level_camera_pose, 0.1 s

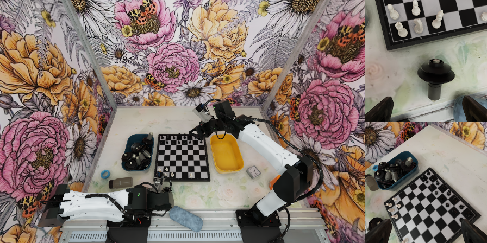R 73 627 481, -69 64 35, 59 20 78, 92. L -101 807 216, 17 88 44, 97 -8 -22, 88. Camera 887, 1 77 64, 100 -1 0
R518657370431564535559520578092 L475702304517588544597492478088

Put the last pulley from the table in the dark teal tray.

R518657370432564535559520578092 L480709309526587542594485471088
